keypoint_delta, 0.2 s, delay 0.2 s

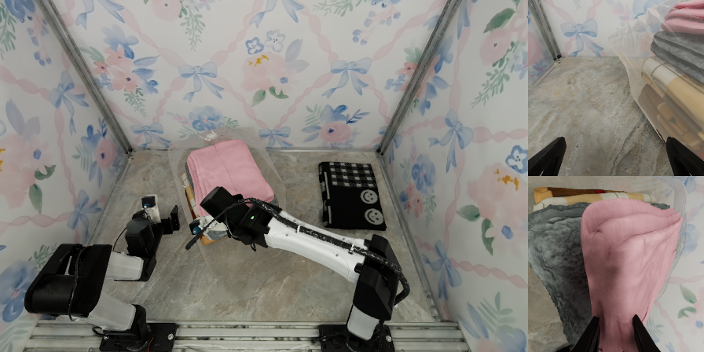R -94 654 409, -24 68 69, -25 -73 63, 27. L -354 786 488, -7 28 96, 100 2 7, 91. Camera 881, 0 78 63, 100 0 0

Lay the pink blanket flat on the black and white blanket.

R526451465481429558498461516 L500500500504500500496500500
